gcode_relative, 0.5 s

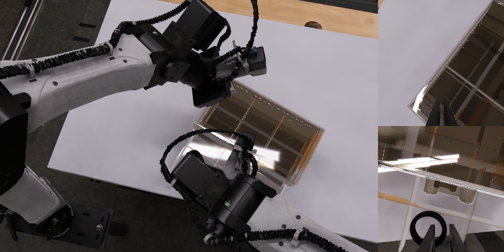R 134 -97 56, 37 -5 -93, -12 -99 1, 19. L 313 -63 119, 19 -59 -78, -96 -30 -1, 6. Camera 14 -40 709, 33 7 -94, 20 -98 0

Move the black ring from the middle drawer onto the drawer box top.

T1 G91 G1 X0.3 Y0.0 Z-4.5 A0.1 B0.0 C0.0 S18.2
T2 G91 G1 X0.0 Y0.4 Z0.0 A0.0 B0.0 C0.0 S6.2
